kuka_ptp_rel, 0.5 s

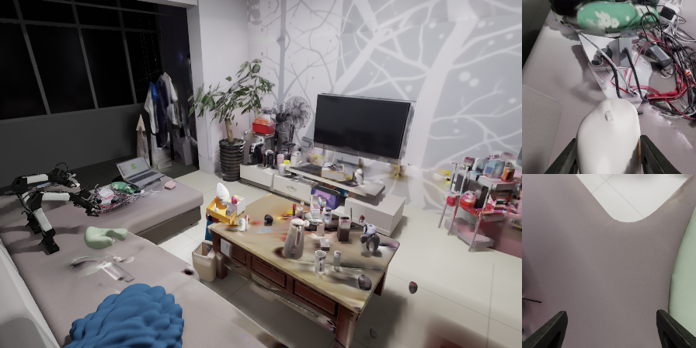R joints 2 82 59 -31 13 38, 375 -221 157, 58 -20 -79, -57 -79 -22, 81. L joints 25 83 70 -29 13 12, 393 339 238, 75 9 -65, 12 -99 0, 53. Camera -313 -2601 1367, 71 59 -39, 64 -77 0

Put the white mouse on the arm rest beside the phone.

R: GRIP(81.9)
L: PTP_REL {A1 17.85, A2 20.05, A3 29.58, A4 -14.08, A5 13.49, A6 13.42}
L: GRIP(11.9)
